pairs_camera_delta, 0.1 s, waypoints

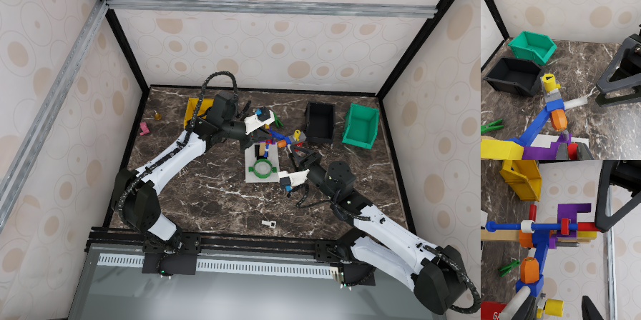R 170 -25 847, -58 -64 51, -6 -59 -80, 36. L 86 -78 829, 89 10 45, 11 90 -43, 9. Camera 978, 0 -47 -89

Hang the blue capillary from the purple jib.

R: position x=+0 y=+0 z=-1 rotation rx=+0.0 ry=+0.0 rz=+0.3 grip=+1 | L: position x=-2 y=-1 z=-6 rotation rx=+0.0 ry=-0.2 rz=-0.4 grip=-9
